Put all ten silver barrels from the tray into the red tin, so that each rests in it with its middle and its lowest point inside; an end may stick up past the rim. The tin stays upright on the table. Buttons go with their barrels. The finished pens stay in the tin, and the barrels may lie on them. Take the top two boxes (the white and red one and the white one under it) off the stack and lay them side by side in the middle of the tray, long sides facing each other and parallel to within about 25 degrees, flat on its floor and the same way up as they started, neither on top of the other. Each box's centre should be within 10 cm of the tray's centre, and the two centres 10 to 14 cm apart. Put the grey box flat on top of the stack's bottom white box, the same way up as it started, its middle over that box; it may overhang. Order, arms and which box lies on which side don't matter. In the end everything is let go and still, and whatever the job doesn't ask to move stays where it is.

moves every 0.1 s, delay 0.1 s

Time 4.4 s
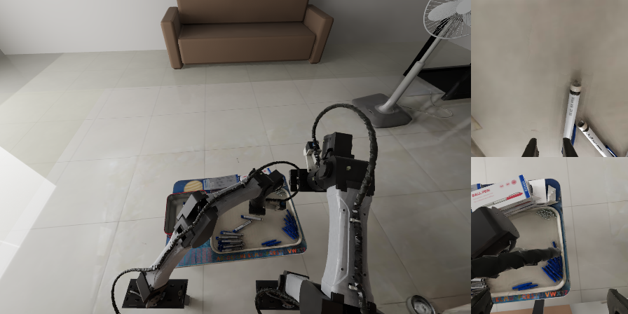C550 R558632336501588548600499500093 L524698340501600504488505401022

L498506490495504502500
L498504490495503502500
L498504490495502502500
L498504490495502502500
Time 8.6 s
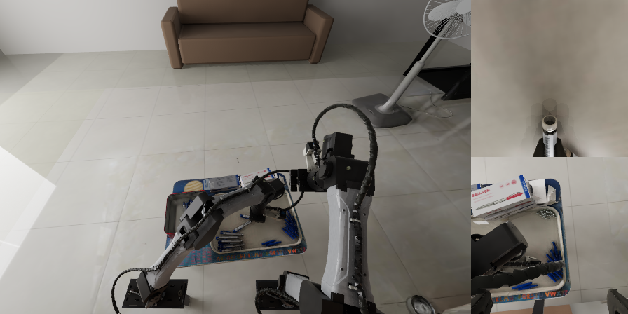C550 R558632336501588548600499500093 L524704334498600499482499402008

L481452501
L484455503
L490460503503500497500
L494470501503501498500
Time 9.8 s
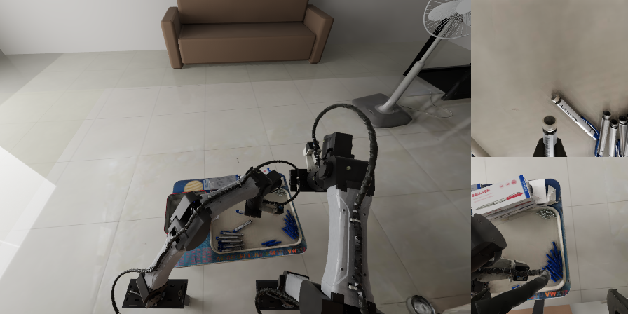C550 R558632336501588548600499500093 L520691335499600499482499402008

L500502502
L500502502
L500502502
L500503502
L500503501
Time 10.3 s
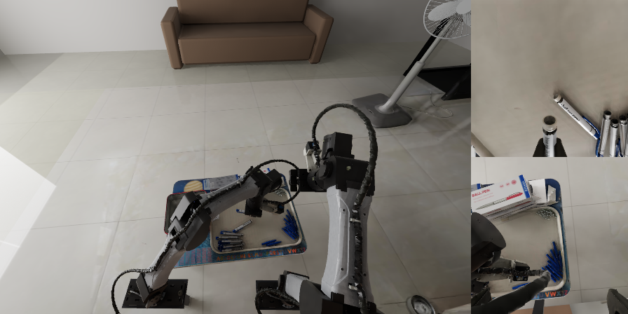C550 R558632336501588548600499500093 L520691335499600500482500402008

L500503501
L500503500
L500503500
L500504500
L500504500
L485501502500498500500
L471499505500496500500
L458496507500494500500
L469488508502495498500
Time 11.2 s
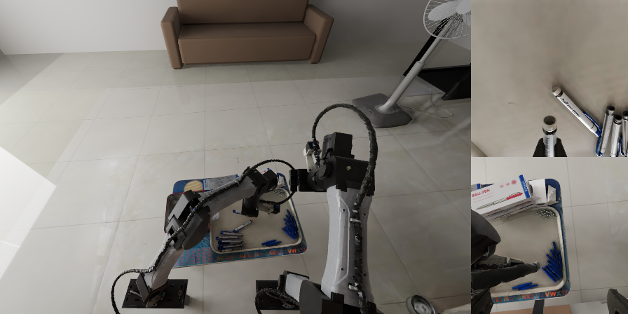C550 R558632336501588548600499500093 L511694336495600496486496401008

L473482509504496496500
L472484507504497496500
L463488504502496498500
L471490504502497498500
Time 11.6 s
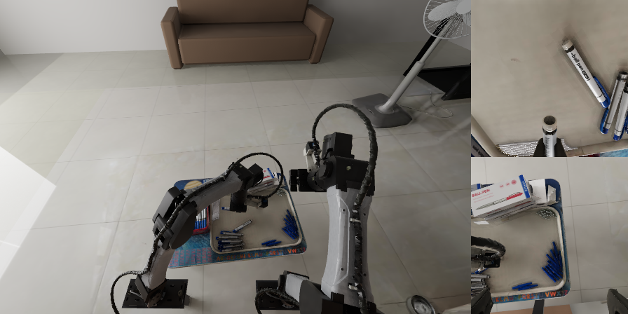C550 R558632336501588548600499500093 L501691339497600497492497400008

L470491507503497498500
L468493506503497497500
L461494505502496498500
L470493505502497498500
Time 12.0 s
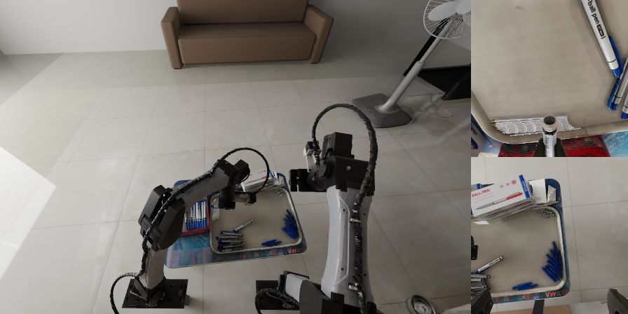C550 R558632336501588548600499500093 L489690341497600497498497400008

L471493506503497498500
L469495505503498498500
L462496503502497498500
L470494504502497498500
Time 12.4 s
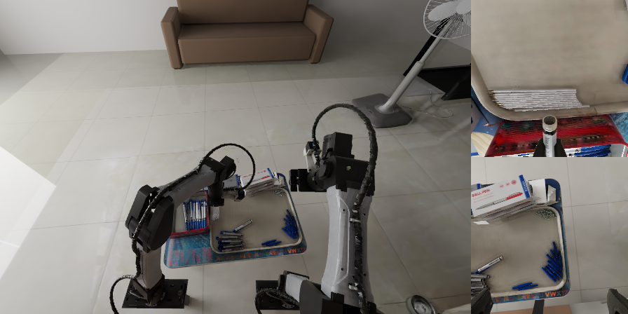C550 R558632336501588548600499500093 L478689344497600497504497400008

L470494506503497498500
L469496505502498498500
L462497504502497498500
L470496503502498498500
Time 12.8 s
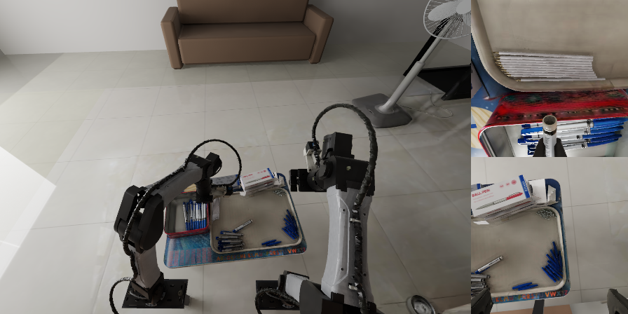C550 R558632336501588548600499500093 L466689347498600497510498401008

L471498503502497498500
L474501503502497499500
L477503501502497499500
L483509501502498499500
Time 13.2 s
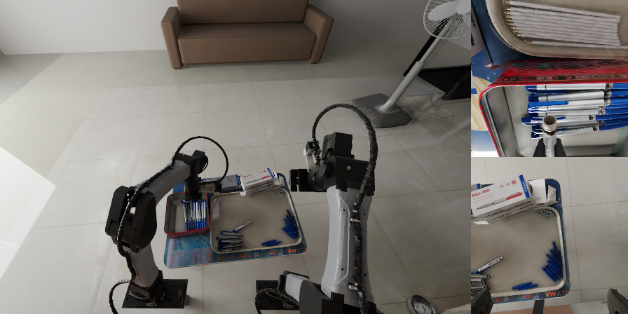C550 R558632336501588548600499500093 L456690349498600497516498401008

L491512500
L497513500503502499500
L499512500503501499500
L499510501503501499500
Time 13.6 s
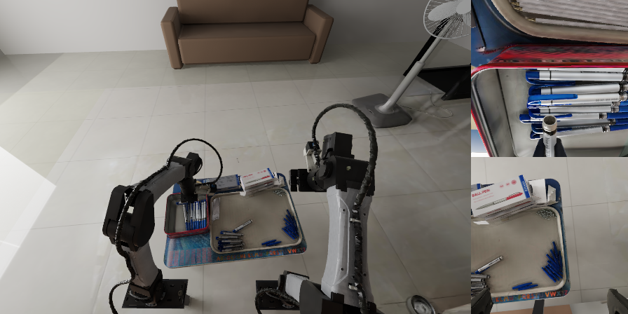C550 R558632336501588548600499500093 L453694349498600497516498401008

L499510501
L498508501
L499509500
L500511498
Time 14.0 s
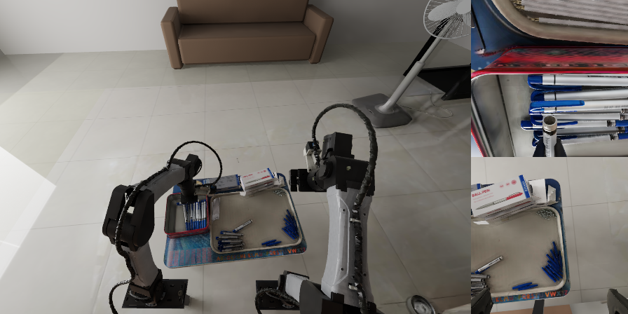C550 R558632336501588548600499500093 L453696350499600500516500401008

L500511497
L500510497
L500507498499501499514
L500506497499501499513
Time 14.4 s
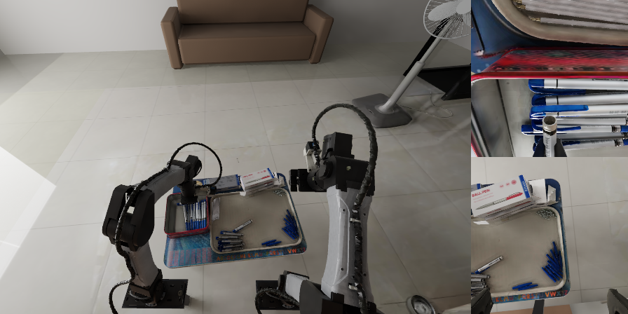C550 R558632336501588548600499500093 L453697350499600500516501401013

L500506496499500500508
L501506496
L501506496
L501505496
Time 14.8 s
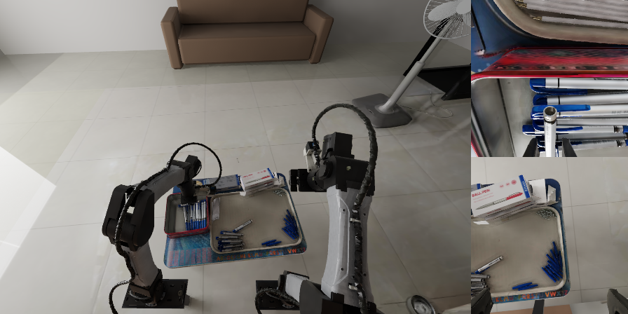C550 R558632336501588548600499500093 L453698350499600500516500401021

L501504497
L501502499
hold
hold
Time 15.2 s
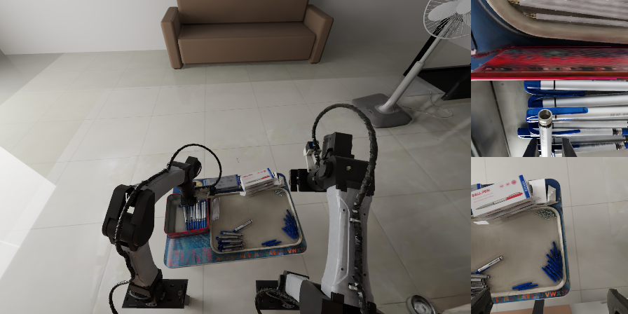C550 R558632336501588548600499500093 L452699349499600500516500401021

hold
L503486498500501499500
L506471495500502499500
L516467488500503499500
L526464482501505499500
L534471474501504499500
L535479471
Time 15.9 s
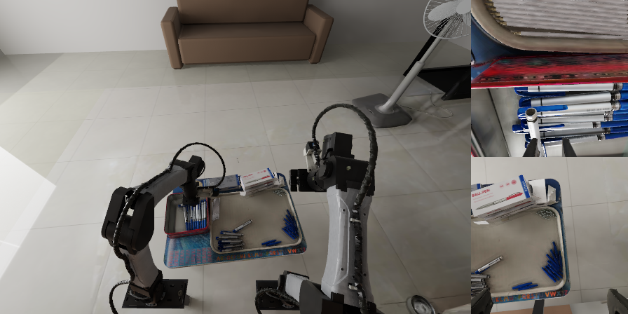C550 R558632336501588548600499500093 L459693345499600499510499400021

L534486469500500499500
L522491475
L522492475500498499500
L525491475501498499500
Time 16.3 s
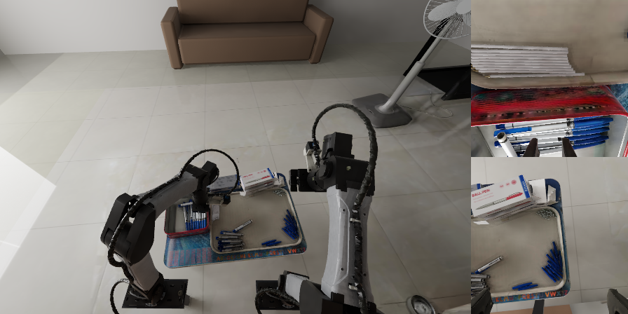C550 R558632336501588548600499500093 L469691337498600498506499400021

L531490471
L525489479502499498500
L524490479502498498500
L525491478501498499500
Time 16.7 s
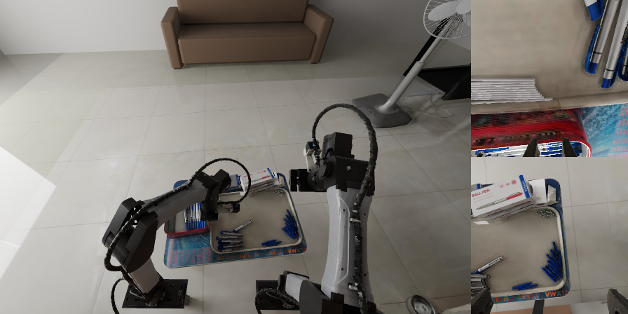C550 R558632336501588548600499500093 L478691329498600499504499400021

L531491474
L525491479
L523491480501498498500
L525491479501498498500
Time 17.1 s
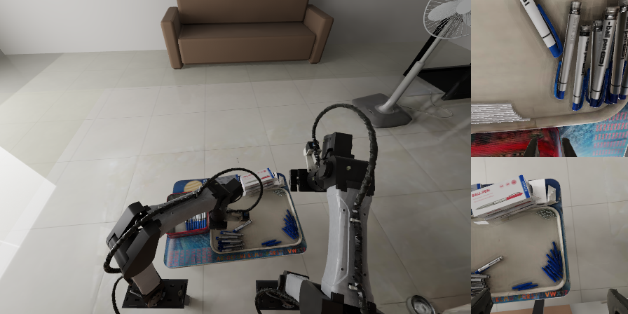C550 R558632336501588548600499500093 L486691322498600499502499400021

L528491478
L530496477501500498500
L526499483
L523502488501498498500
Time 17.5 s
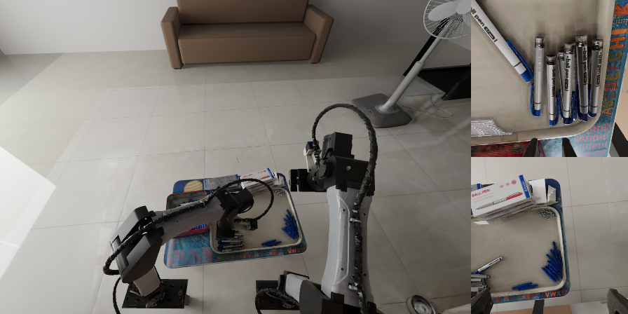C550 R558632336501588548600499500093 L494691313497600499499499400021

L517501495501498498500
L514503498501498498495
L511504501502498497495
L510506501502498497494
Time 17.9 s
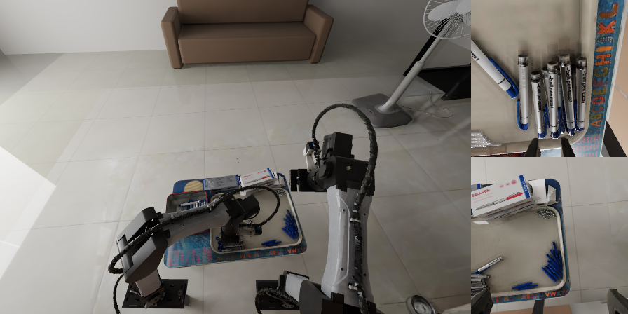C550 R558632336501588548600499500093 L497694311497600499500499400017

L509507499501499498495
L506508498
L505509498
L505509497
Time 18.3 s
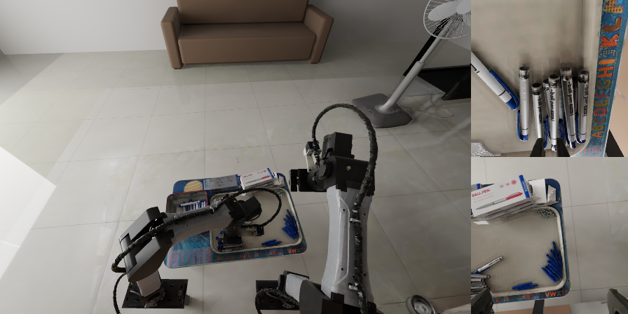C550 R558632336501588548600499500093 L499696311498600500500500400012

L505508498
L504505498
L503502499
L502500499
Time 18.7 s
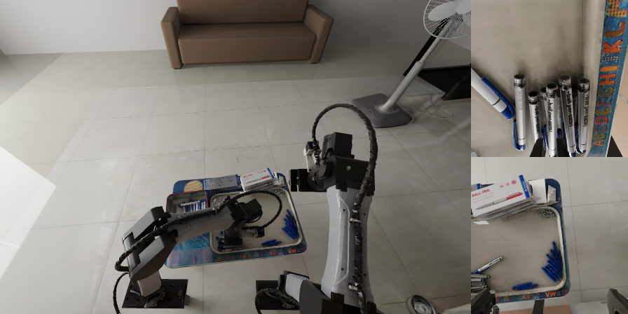C550 R558632336501588548600499500093 L499698311498600500500500400012

L502500499
L502500499
L501500499
hold
hold
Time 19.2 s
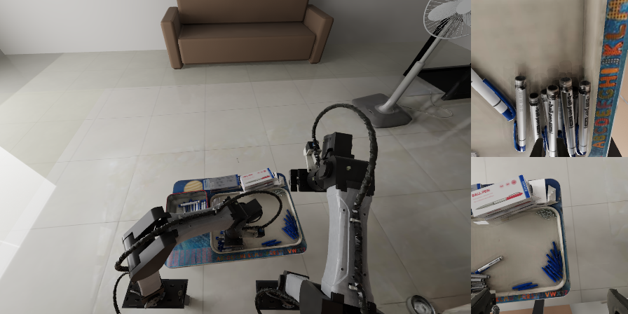C550 R558632336501588548600499500093 L499698311498600500501500400012

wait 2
L503501500
L506503500
L508508500
L509512501
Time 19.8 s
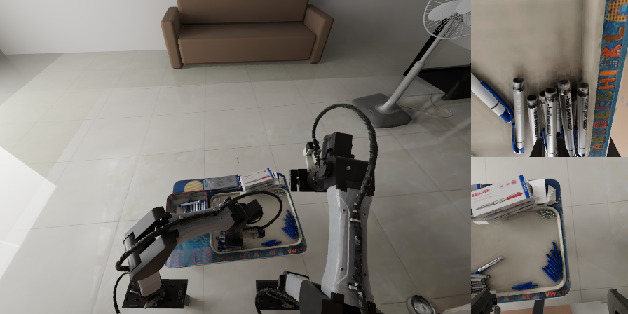C550 R558632336501588548600499500093 L500700310498600500501500400012

L507513503
L505512503
L503510502
L502509502
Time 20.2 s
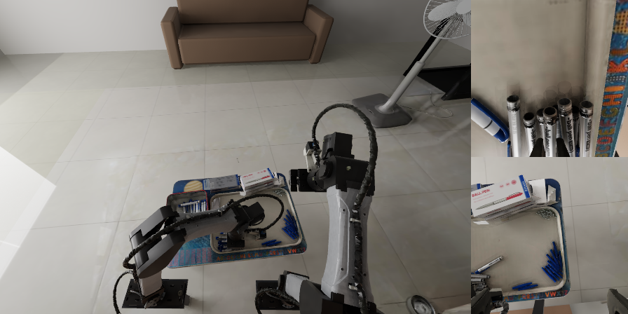C550 R558632336501588548600499500093 L501703310498600500501500400012

L502506501
L501505501
L501504501
L501504501
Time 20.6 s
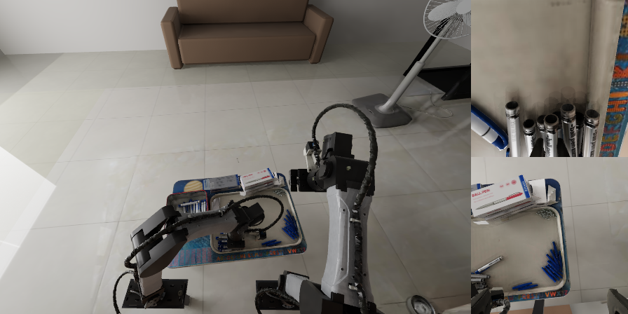C550 R558632336501588548600499500093 L502704310498600500501500400012

L501504501500499499495
L501504501500499499495
L500504501501499500495
L500504501500500500495
L500504501500500500495
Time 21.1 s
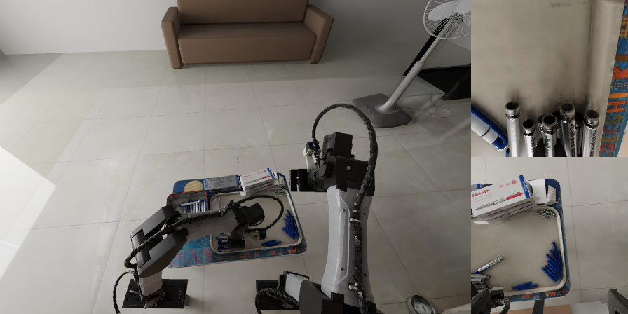C550 R558632336501588548600499500093 L502704310499600500501500400008

L498486501500500500507
L497469502
L489459506
L482450510
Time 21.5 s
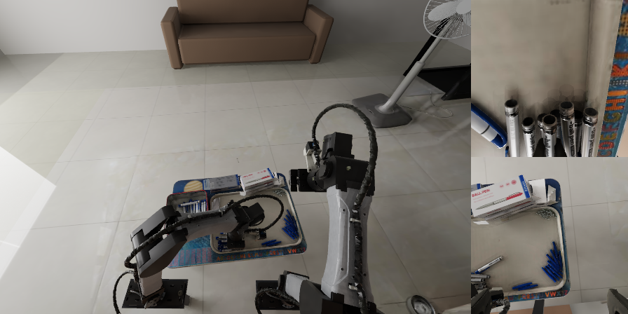C550 R558632336501588548600499500093 L501702310497600499501499400008

L484457509
L488468506
L494479501
L497484500
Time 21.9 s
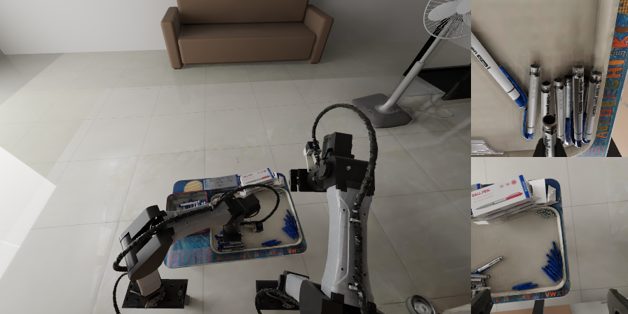C550 R558632336501588548600499500093 L498695313498600499504499400008

L499484500
L500484501
L500485501502502498500
L500488502
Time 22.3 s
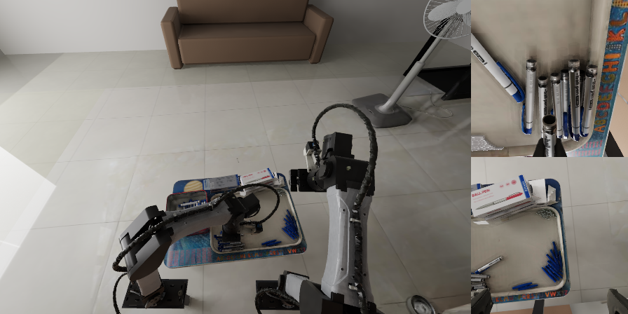C550 R558632336501588548600499500093 L497693313498600499502499400008

L500493501
hold
hold
hold
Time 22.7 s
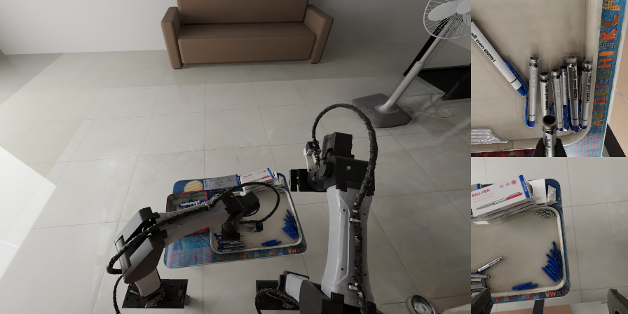C550 R558632336501588548600499500093 L497691313499600500501500400008

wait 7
L488499509500498500500
L476496518
L466493524500497500500
L472493516
L471493512499500501500
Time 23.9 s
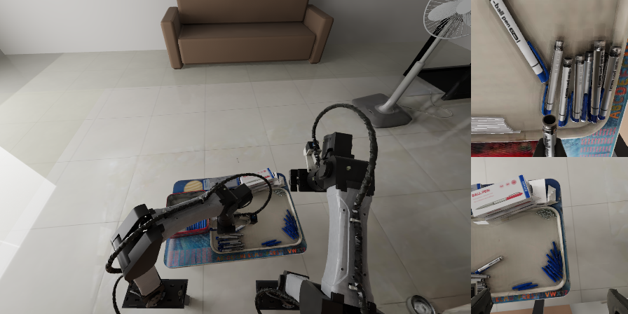C550 R558632336501588548600499500093 L491689321501600501507501400008

L467495512498501502500
L461496516498500502500
L468496512
L470497510499501501500
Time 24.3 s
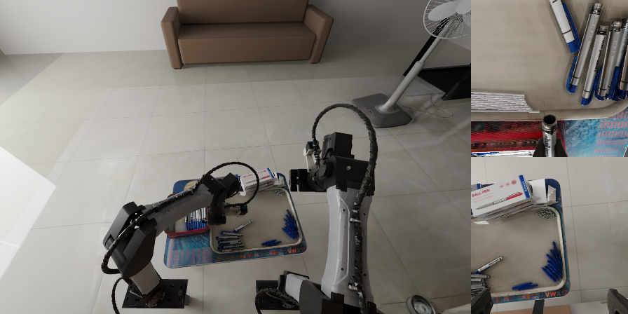C550 R558632336501588548600499500093 L481688328500600501510501401008

L469498511499501501500
L463499516498500501500
L470499511
L472499511498501501500
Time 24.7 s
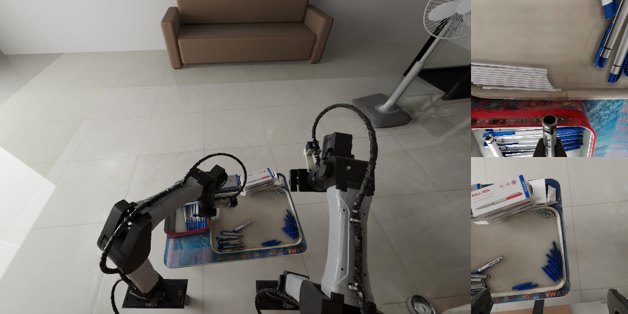C550 R558632336501588548600499500093 L471688335500600501513501401008

L472499514499501501500
L466499520
L473500516499500500500
L475504515498500501500
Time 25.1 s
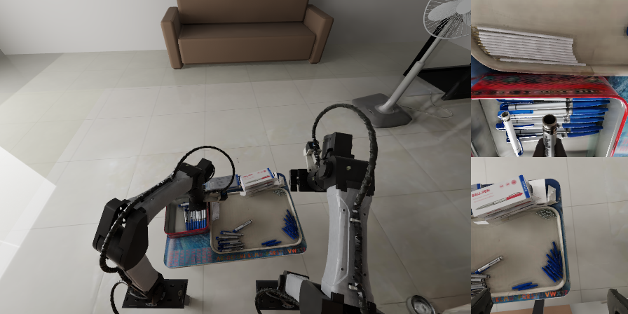C550 R558632336501588548600499500093 L462686341500600502516502401008

L478509513497500501500
L479509514
L482514510
L490517506
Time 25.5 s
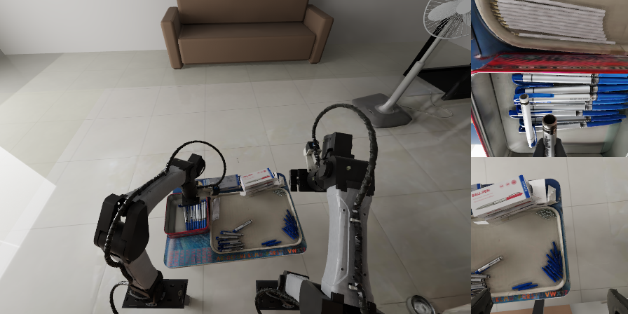C550 R558632336501588548600499500093 L456688345499600500517500401008

L496519504
L497521502
L496521499
L496520499
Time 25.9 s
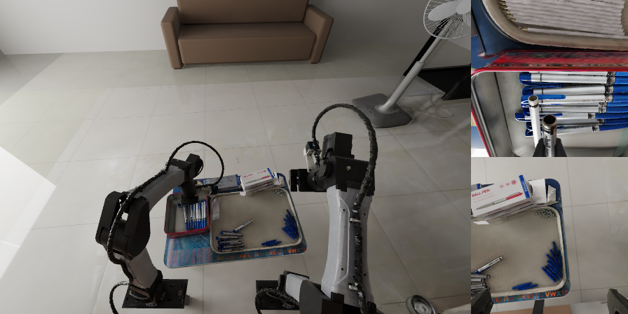C550 R558632336501588548600499500093 L455692347500600501515501401008

L496517498
L497517498
L497517497
L497517496
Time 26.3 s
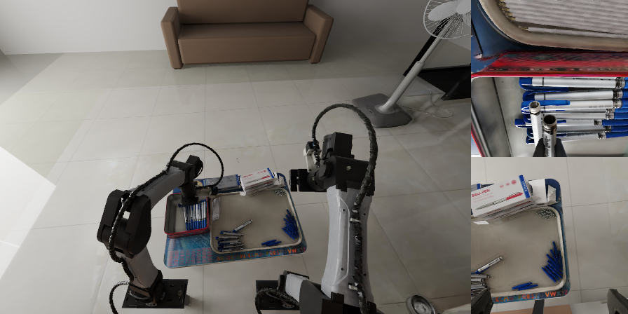C550 R558632336501588548600499500093 L455694347500600502515502401008

L497515496
L497513496497499500514
L497511496497499500513
L497510495497500500508
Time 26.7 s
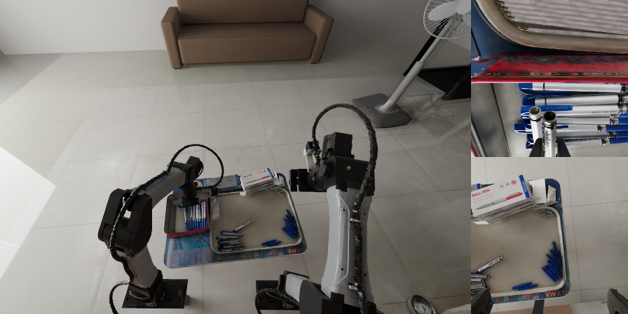C550 R558632336501588548600499500093 L455695348500600502515502401021

L498510494497500500500
L498510494497500500500
L498509495497500500500
L499505497
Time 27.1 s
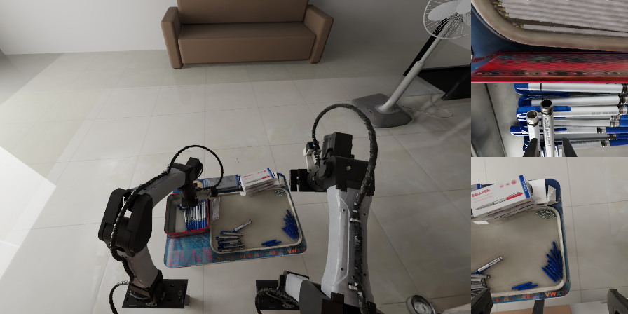C550 R558632336501588548600499500093 L454697347499600500515500401021

L500502499
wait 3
L504485496
L508471494
L518468485500501500500
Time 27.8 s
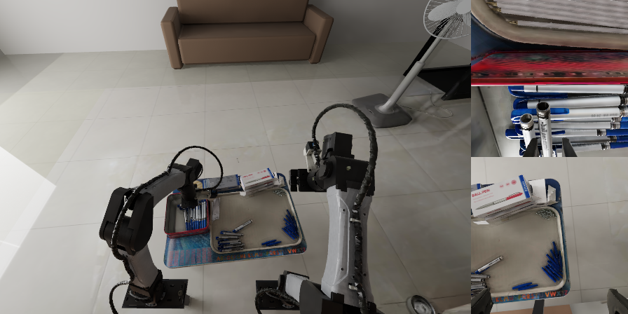C550 R558632336501588548600499500093 L454697345499600498515498401021

L528466479
L525473480
L525481477501499500500
L525490473
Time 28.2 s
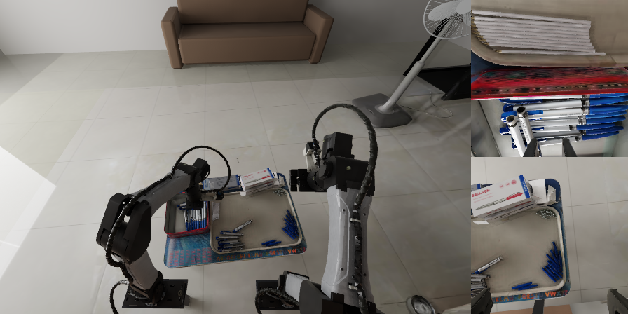C550 R558632336501588548600499500093 L462691341499600500511500401021

L529493468499498500500
L524492474
L524490476501497499500
L526491475502496499500
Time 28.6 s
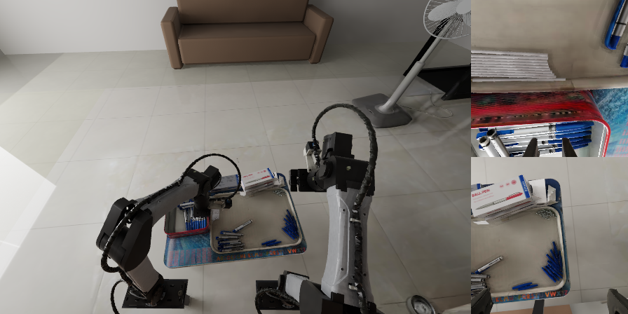C550 R558632336501588548600499500093 L471691332499600498508498400021

L530491470502496500500
L525491476502497499500
L524491478502496499500
L524492477502495499500
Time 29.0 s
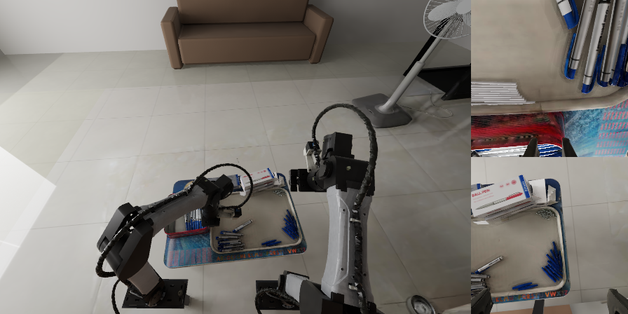C550 R558632336501588548600499500093 L479691324499600498507498400021

L530492473502496499500
L525492477502497499500
L524492478502496499500
L526492478502495499500
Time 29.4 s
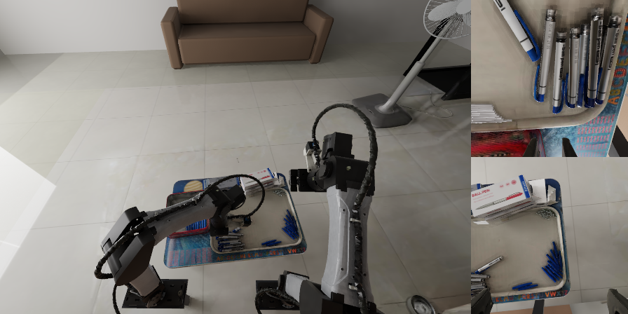C550 R558632336501588548600499500093 L488691315498600498506499400021

L529492476502495499500
L531496476502497499500
L527499483502496499500
L523503487502496499500
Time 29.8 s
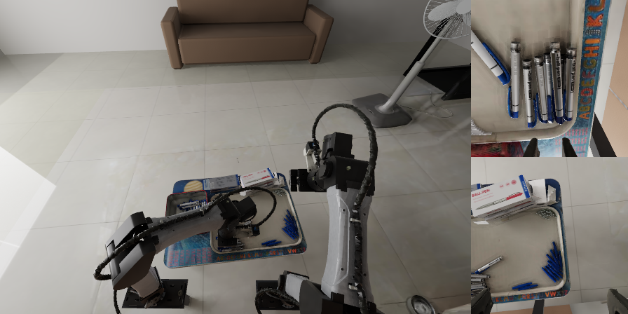C550 R558632336501588548600499500093 L495691306498600499505499400021

L518501494502496499500
L515502498502496498495
L512504501502496498495
L512506502503497497494
